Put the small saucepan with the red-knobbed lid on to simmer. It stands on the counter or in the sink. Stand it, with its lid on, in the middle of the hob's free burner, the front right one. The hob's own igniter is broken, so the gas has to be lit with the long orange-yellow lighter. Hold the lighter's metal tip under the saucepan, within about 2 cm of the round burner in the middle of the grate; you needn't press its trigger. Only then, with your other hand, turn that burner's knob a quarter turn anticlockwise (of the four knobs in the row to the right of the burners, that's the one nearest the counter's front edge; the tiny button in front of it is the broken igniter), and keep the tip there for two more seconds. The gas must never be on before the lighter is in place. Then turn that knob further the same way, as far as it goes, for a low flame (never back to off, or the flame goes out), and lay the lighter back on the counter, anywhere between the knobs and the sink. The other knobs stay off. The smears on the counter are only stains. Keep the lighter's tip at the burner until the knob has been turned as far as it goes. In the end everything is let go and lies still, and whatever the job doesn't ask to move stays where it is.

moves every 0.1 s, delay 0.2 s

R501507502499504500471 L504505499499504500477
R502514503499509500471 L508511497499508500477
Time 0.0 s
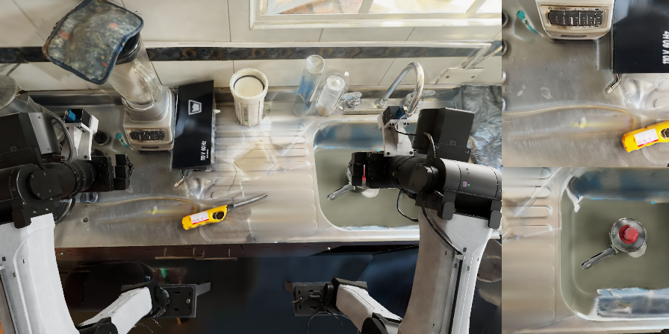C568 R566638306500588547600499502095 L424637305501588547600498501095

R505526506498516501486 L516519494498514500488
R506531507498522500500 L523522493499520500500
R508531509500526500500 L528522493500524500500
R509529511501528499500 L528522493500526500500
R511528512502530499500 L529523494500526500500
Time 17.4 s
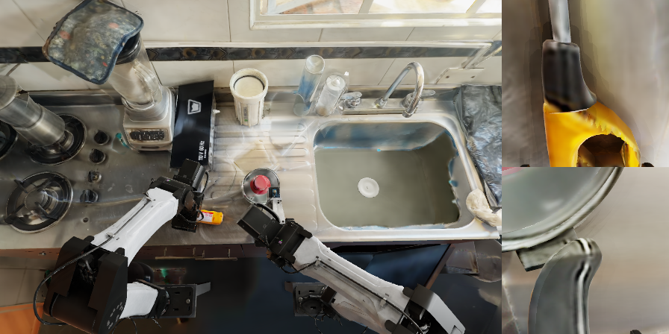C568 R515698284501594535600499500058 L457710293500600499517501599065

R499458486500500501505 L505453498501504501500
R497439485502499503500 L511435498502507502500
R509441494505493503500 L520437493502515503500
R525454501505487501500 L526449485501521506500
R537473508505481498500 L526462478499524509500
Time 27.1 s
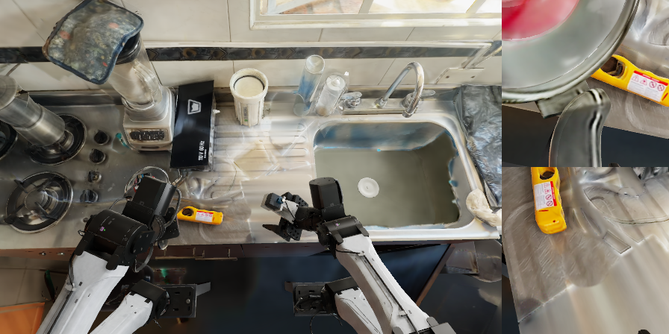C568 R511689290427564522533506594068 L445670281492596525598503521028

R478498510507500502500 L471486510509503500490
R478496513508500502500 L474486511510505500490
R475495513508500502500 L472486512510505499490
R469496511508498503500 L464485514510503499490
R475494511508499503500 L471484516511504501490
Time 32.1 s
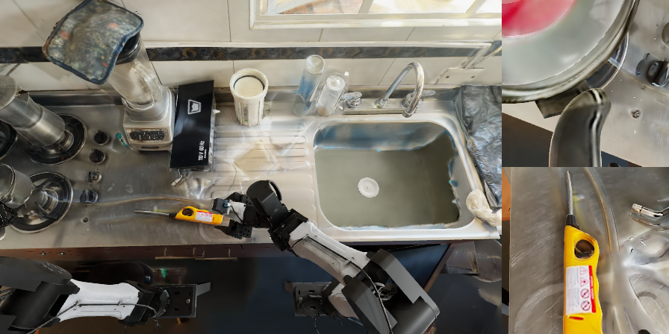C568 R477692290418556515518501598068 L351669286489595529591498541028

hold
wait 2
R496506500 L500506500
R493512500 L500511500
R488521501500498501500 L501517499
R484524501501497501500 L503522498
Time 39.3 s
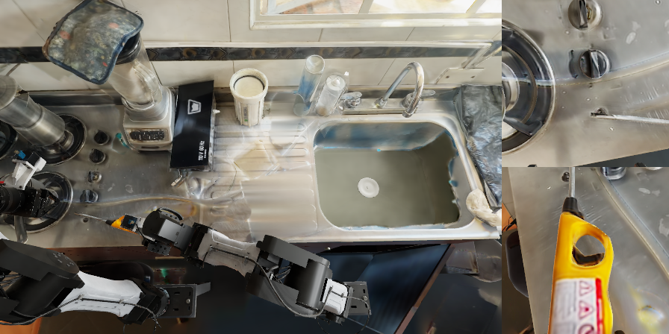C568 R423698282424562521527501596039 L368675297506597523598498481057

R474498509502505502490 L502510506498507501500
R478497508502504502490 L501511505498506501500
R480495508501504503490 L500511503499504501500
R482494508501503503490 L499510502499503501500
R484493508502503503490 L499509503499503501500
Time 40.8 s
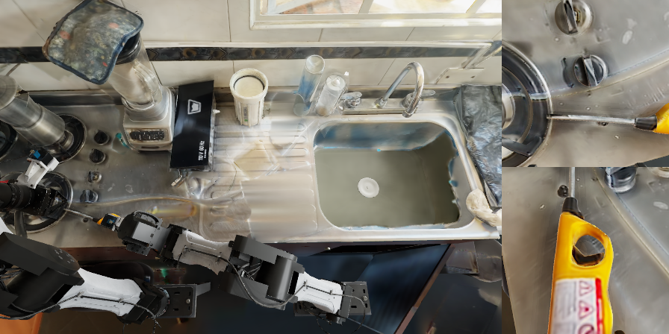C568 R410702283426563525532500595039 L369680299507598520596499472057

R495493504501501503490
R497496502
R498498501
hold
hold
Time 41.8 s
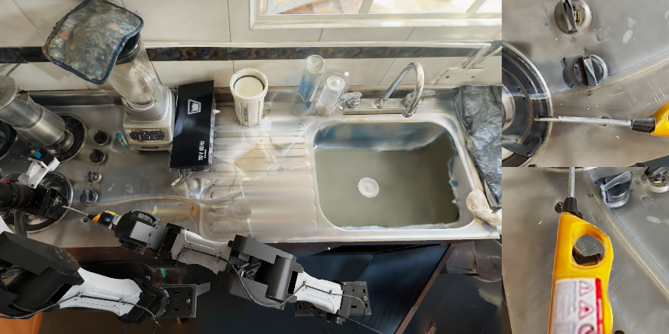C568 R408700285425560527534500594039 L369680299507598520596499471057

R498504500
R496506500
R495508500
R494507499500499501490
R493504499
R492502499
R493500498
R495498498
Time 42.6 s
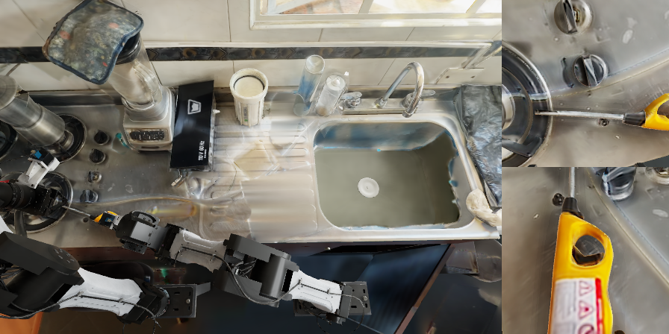C568 R407704285425561527534500594039 L369680299507598520596499471057

R496498497
R497497498
R497498498
R498498498
R498498498
R498498498
R498499498
hold
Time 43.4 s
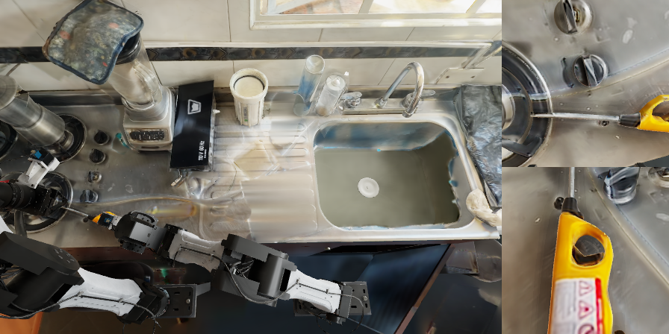C568 R406704285425560527534500594039 L369680299507598520596499471057

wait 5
R498502501500499501490 L501506503501502499500
R496504503 L502513506502504499500
R493503505 L504523511503508499500
R492501506501499501490 L506530515504512499500
R492498506 L507534520505515499500
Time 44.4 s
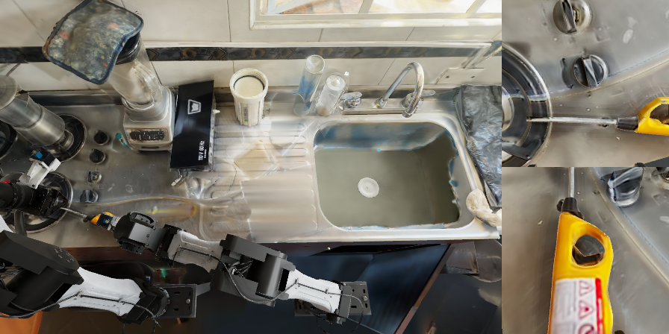C568 R404705285424559526533500594039 L369682299508598519595499470057

R493498506 L506534523507516499500
R494500506 L505534523507514500500
R496503506 L504531520507512500500
R499505505 L503523517506509500500
R500506504500499497490 L502519515506506501500
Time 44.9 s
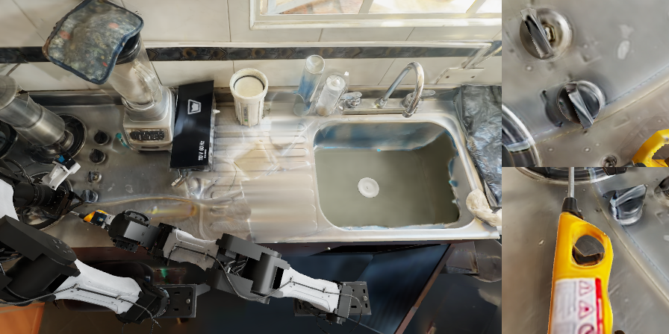C568 R400703286422556527533501594039 L372696304514597519590496456057

R501506504500499497490 L502516513505505501500
R501505505500499497490 L504516511504504500500
R502505505500499496490 L504514510504503500500
R503505504500499496490 L503510508503502500500
R502504504500499497490 L503508507503502500500
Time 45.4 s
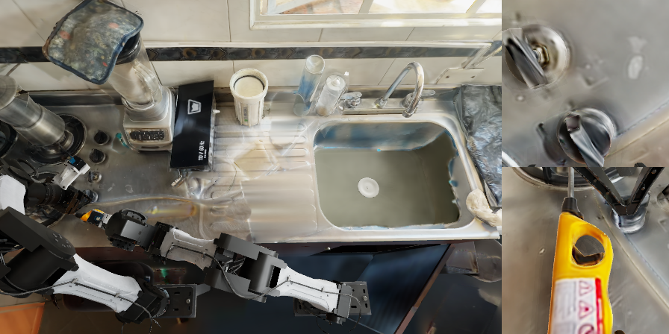C568 R398703286421556526532501595039 L372703307515597521587497451057

R502504504500499497490 L502508507503502500500
R501504505500499497490 L504510506
R502504504500499496490 L504509505
R502503504500500496490 L505508505
R502503504500500496490 L504508506
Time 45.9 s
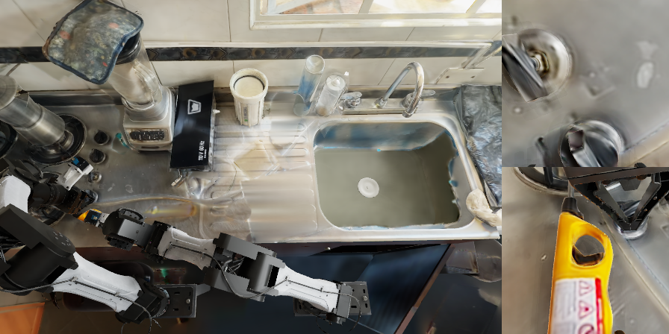C568 R396703287421556526532501595039 L373707308514596522587499450057

R503504505500500496490 L504506505
R505506505500500496490 L504505504
R506507504500500496490 L504503503
R506508504500500496490 L504503503
R506507504500500497490 L504502503
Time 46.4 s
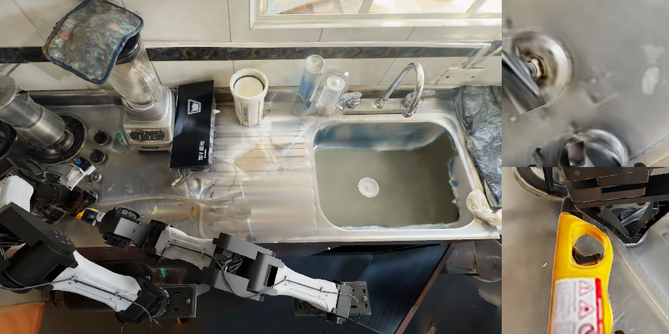C568 R395701287421556526532501595039 L373708309514596522586499450057

R506507505500500497490 L504502503
R505506503 L504502503
R504505502 L503501502
R503504502
R502503502
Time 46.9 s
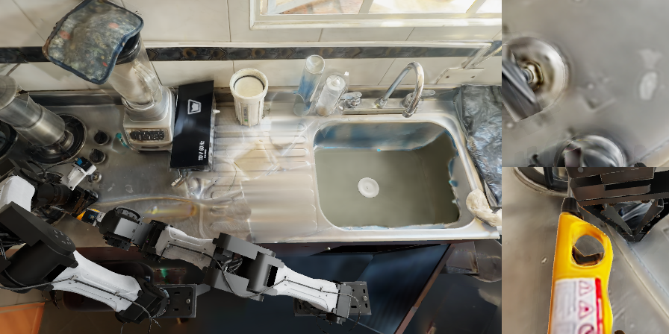C568 R396702287422557525532501595039 L373709309515596523586499449057

R502502502
hold
hold
hold
hold
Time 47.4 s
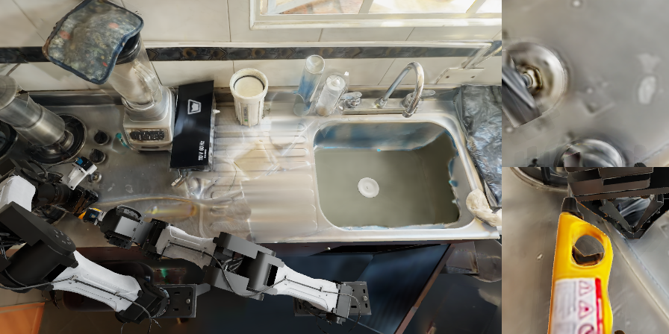C568 R396703288423558525531500595039 L374709310515596524586499449057

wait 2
L500502499
L502503498
L501503499500500500492
L500501500500500500492
L498499501500500501484
L498499501500500501484
L498499501500500501484
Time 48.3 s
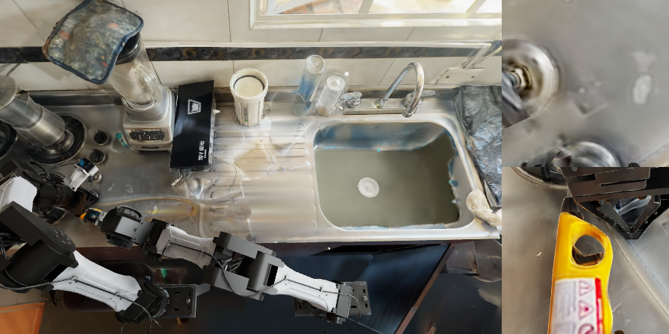C568 R397703287423559525531500595039 L375710309516596523586498449047

L501499499500500499484
L501499499500500499492
L501499499500500499492
L501499499500500500492
hold
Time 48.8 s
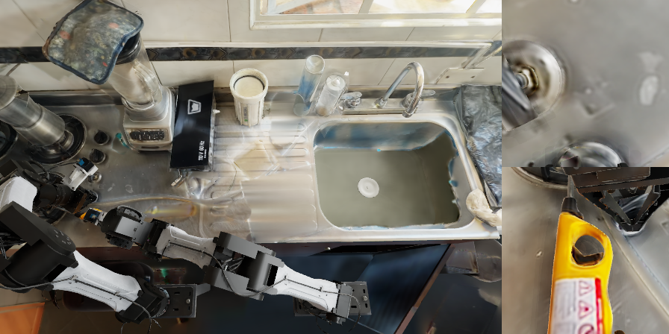C568 R397704287423559525531500595039 L374710309515596524586499449037

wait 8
L500500500499492499490
L499502500500484499490
L499502500500477500490
L499502500499473500490
L499502500499473500490
L499502500498472500490
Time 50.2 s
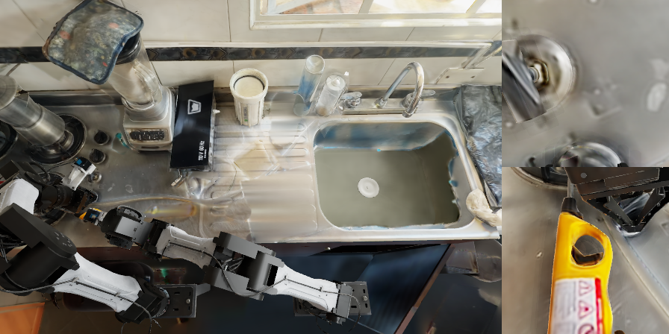C568 R396703287423558525531500595039 L374710310512596527592499461038

L499502500498472500490
L499502499498471500490
L499501499498471500490
L498501499498470500490
L499501499498470500490
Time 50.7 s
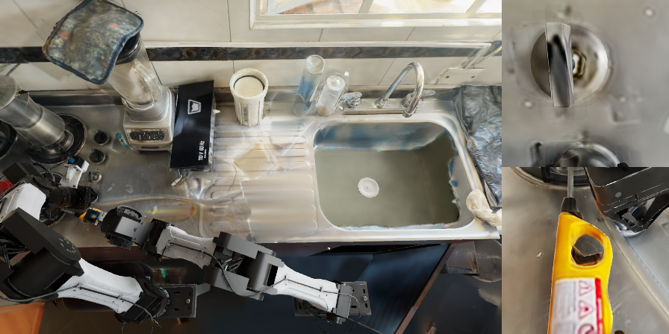C568 R396703287423558525531500595039 L374710310503595530600500491037

L499501499498470500490
L499501499498469500490
L499501499498469499490
L499501499498469499490
L499501499498469500490
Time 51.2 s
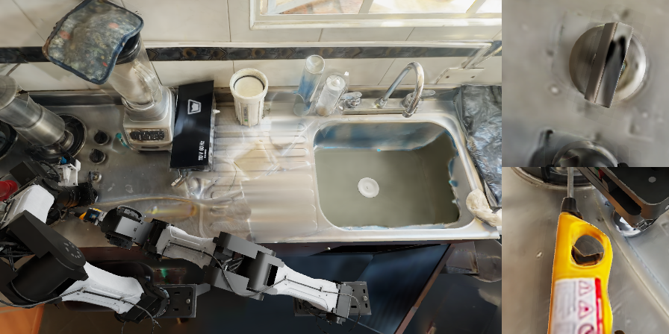C568 R396703287423558525531500595039 L373710310493596529597500523037

L499501498499469500490
L499501498499469500490
L499501498499469500490
L499501498499469500490
L499501498499469500490
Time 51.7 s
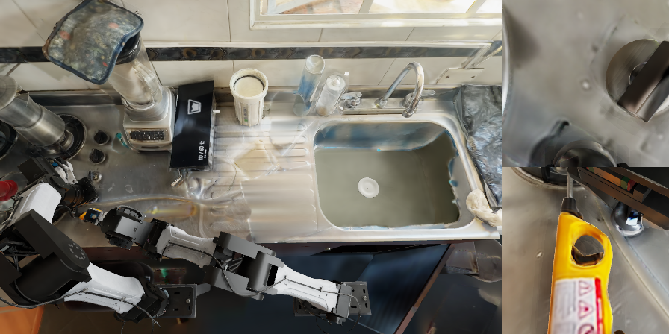C568 R396703287423558525531500595039 L373710310485596524584500554037

L499501498499469500490
L499501498499469500490
L499501498499469500490
L499501498499477500490
L500501498499484500490
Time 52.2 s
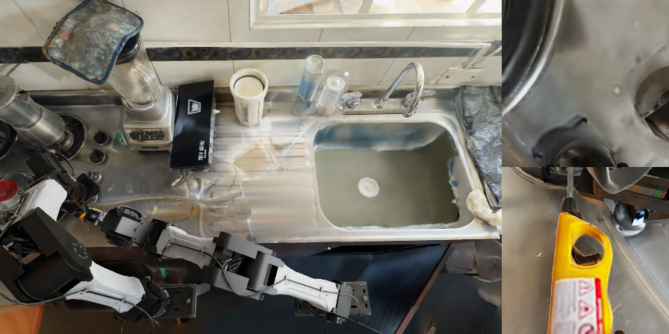C568 R396703287423558525531500595039 L373710309478596518562500579037

L500501499499491500490
L500501499498493500490
L500501499498495500490
L500501499498496499490
L500501499498497499490
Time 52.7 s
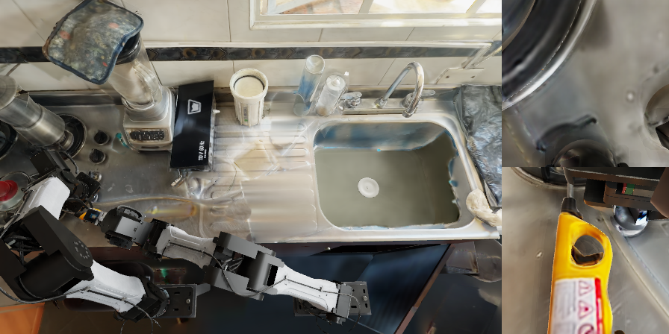C568 R396703287423558525531500595039 L373710309475596515551500586037

hold
hold
hold
hold
hold
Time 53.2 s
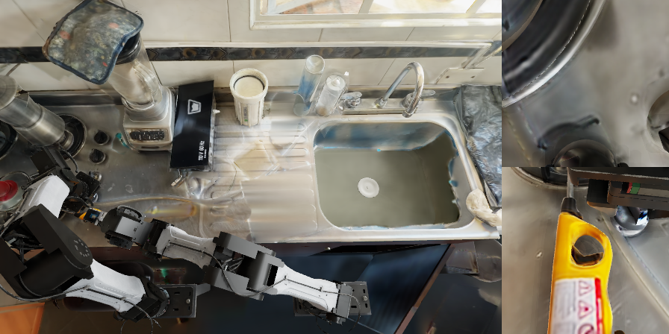C568 R396703287423558525531500595039 L373710309475596513547500588037

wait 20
L500501500500493500490
L500500500500486500490
L500500500500479500490
L500500499500475501490
L499500499500472501490
L499500499500472501490
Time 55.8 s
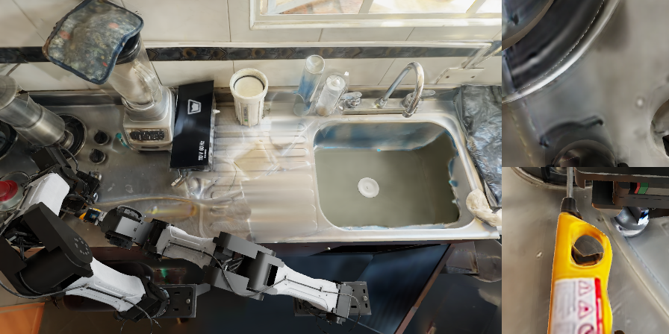C568 R396703287423558525531500595039 L373710309475596510538500592037

L500500499500471501490
L500500499500471502490
L500500499500471502490
L500500499500471502490
L500500499500472502490
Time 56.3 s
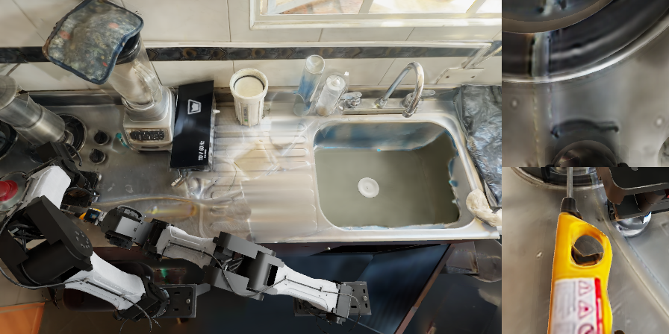C568 R396703287423558525531500595039 L373710309474596501508501600037

L500500499500472502490
L500500499500472503490
L500500500500471503490
L500500500500471502490
L500500500500472502490
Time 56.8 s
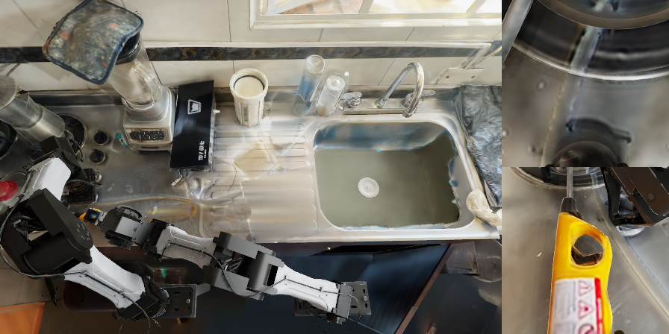C568 R396703287423558525531500595039 L373710309474596493480502598037

L500500500500472502490
L500500500500472503490
L500500500501479503490
L500500500501486503490
L500500501503487502490
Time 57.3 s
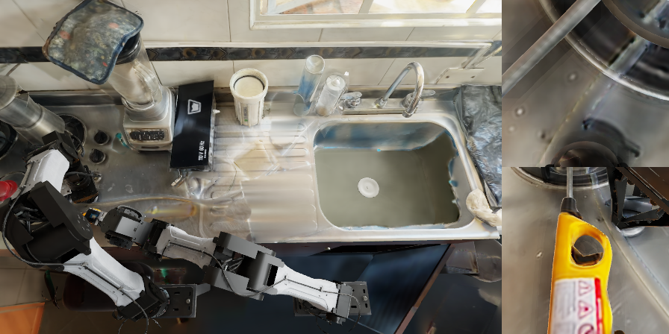C568 R396703287423558525531500595039 L373710309477596483451504587037

L500500501503488501490
L500501501504488501490
L500500501504488501490
L500500499504486501490
L499500496504485501490
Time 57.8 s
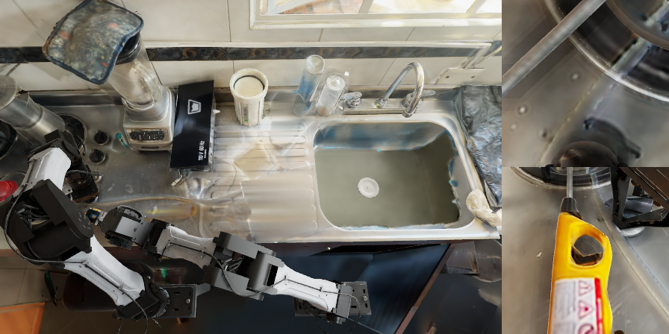C568 R396703287423558525531500595039 L373710309476595481449504586037

L499500496503483501519
L499500496503483501519
R503498498 L497500497502487501514
R506495497 L492500501503493503500
R511491496 L491487501502496503500
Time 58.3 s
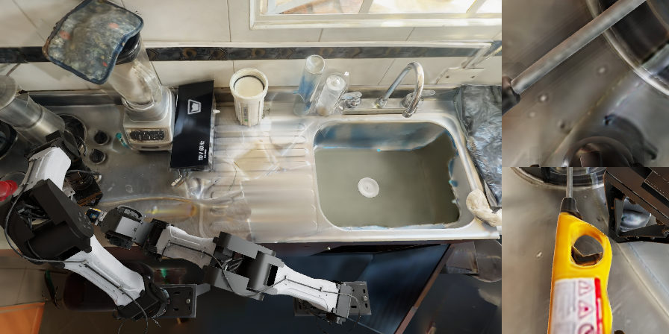C568 R397704287423558525531500595039 L375710308480596479439504579054

R512481497 L491475501502498503500
R513472497 L491460502502502503500
R512467497 L492450501503506503500
R510466497 L492448502504508503500
R516462495 L494448503505515504500
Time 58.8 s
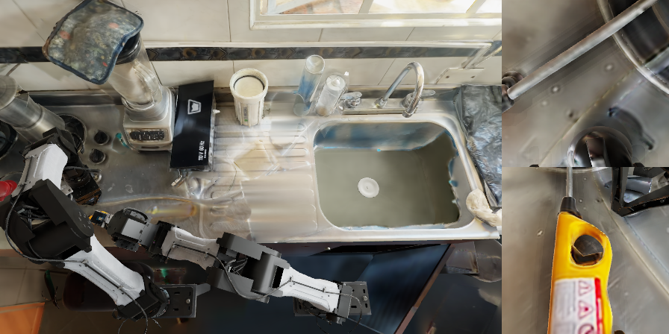C568 R402704286424561525531500595039 L376706307482596477436506577055

R522461492 L495451504506521504500
R531462491501497501490 L496456504506524503500
R535464491501494501490 L496460505506524503500
R534470492501493501490 L495465506506522503500
R537480500501493501490 L494466507507522504500
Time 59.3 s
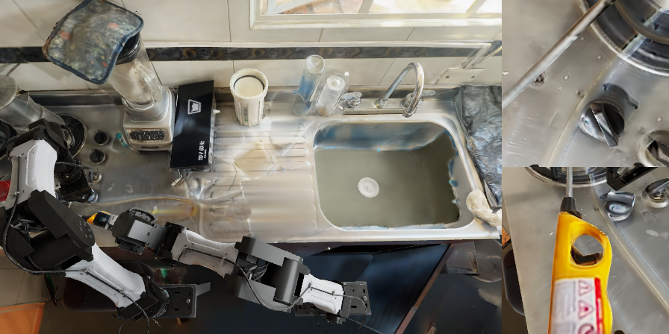C568 R410692283423559524530501595039 L377693307481596481451508587055

R539488505501493501490 L494464508507522504500
R535493507501493501490 L493464508508521505500
R533494511501493502490 L494463509508521505500
R532494513502493504490 L494463509508521505500
R530494512502493504490 L493463510508520505500
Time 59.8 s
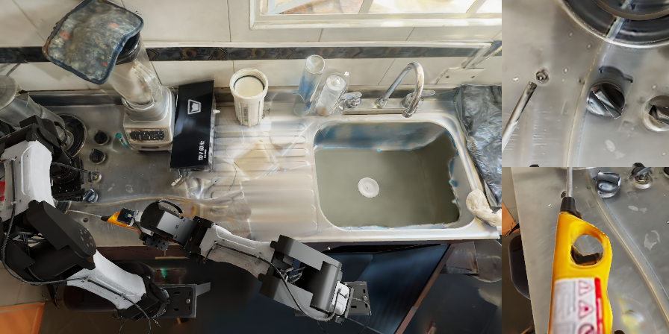C568 R426689284423561519525501597039 L379687307481597486473509596055

R531495513502494505490 L493463509508521505500
R530494514503493505490 L494462509508522505500
R528494511503493505490 L494463508509520505500
R528498512503493505490 L492468508509515506500
R528503511502493505490 L491473507508509506500
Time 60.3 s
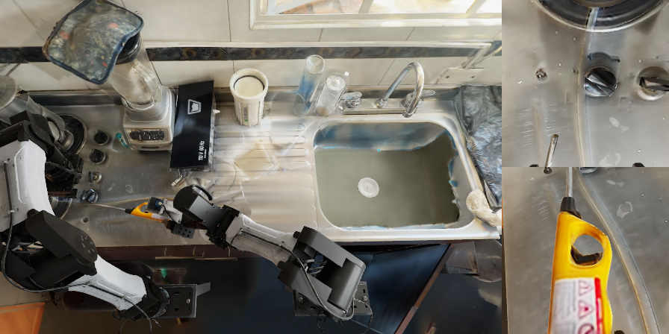C568 R441692291422560516522502598039 L381680307482598491496508600055

R526505509502493504490 L489478507508505507500
R518515506502494504490 L488480508508503507500
R510522502503494504490 L488481508509503507500
R504526500502494504490 L488481508509502507500
R501530499501495502490 L488482508509502507500
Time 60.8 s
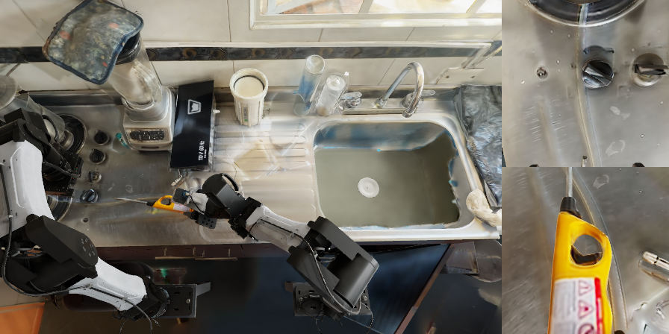C568 R453697297420558515520502598039 L382677307483598493505508600055

R500529499500496501490 L490487508507501506500
R499520499501497501490 L492493506504500504500
R498515499501497502490 L494499503
R499510499 L496502500
R499509498 L497503498
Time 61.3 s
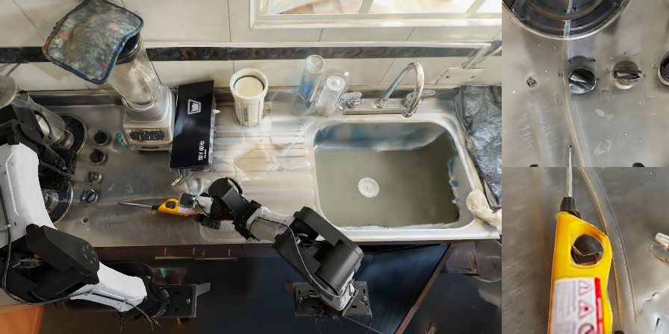C568 R454705297419557513517500599039 L380672310478597502508500600055

R501508497499498500532 L498503497
R501509497498498499532 L499503497
R502510497498498499528 L500503498
R503512496497498498500 L500503499
R503511497498499498500 L501503499
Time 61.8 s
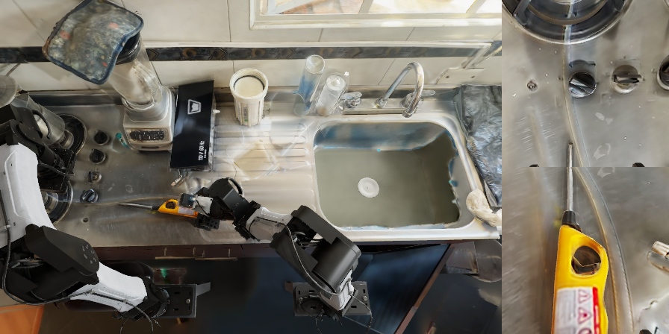C568 R453705298417554514516499599070 L379672309477597501507500600055

R503509497 L501503499
R502505498 L501503499
R501503499 L500503500
R506491498 L500503500
R512480498 L500503500
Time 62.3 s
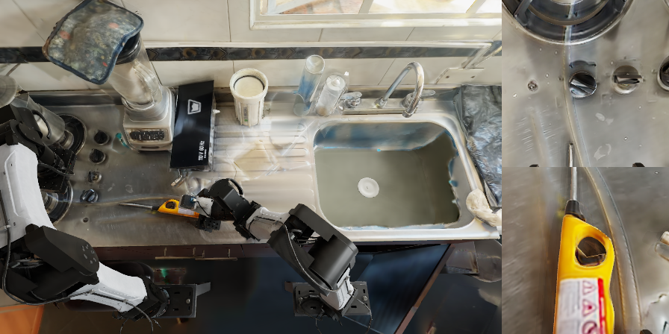C568 R454707297418555512515500599070 L379672309476597501507500600055

R518466497 L500503500
R519451498 L500503500
R517448497 L500502500
R514464495
R514476493498499498500
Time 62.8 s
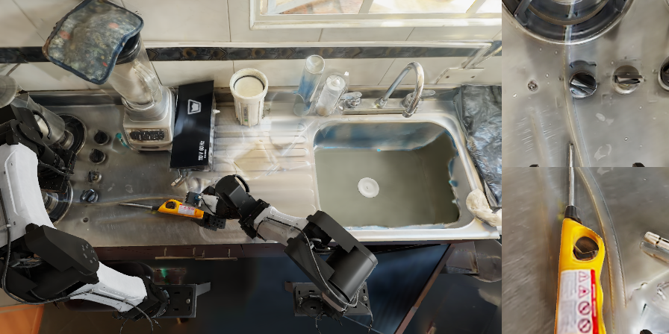C568 R458699297417555513515500599070 L379672309477597501507501600055

R513482492497499497500
R512479494
R509475496
R507475497
R505477498
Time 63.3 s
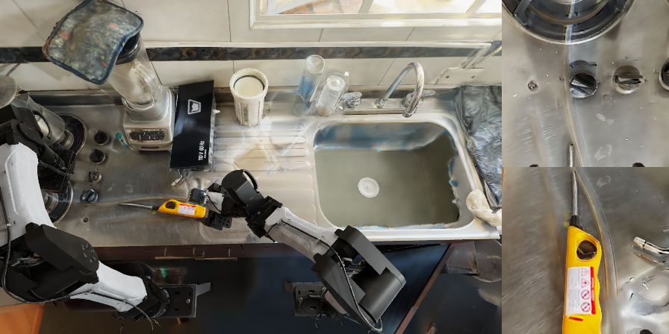C568 R463691296418557512515501599070 L379673309477597501507501600055

R504477500
R503476500
R502475501
R501473501502500503500
R500475502503500503500
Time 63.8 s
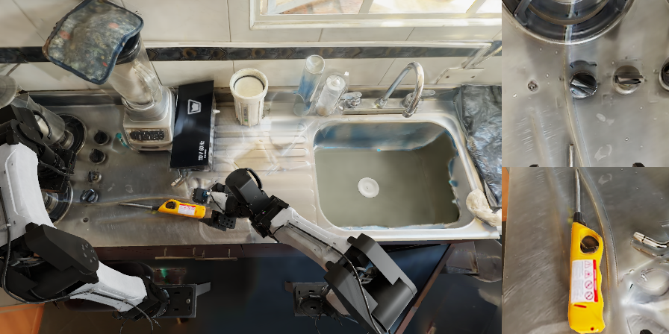C568 R466689295419558510515503599070 L379673309477597501507501600055

R499478502503500503500
R498481502503500502500
R498481502502500502500
R498481503502500502500
R498481503503500503500
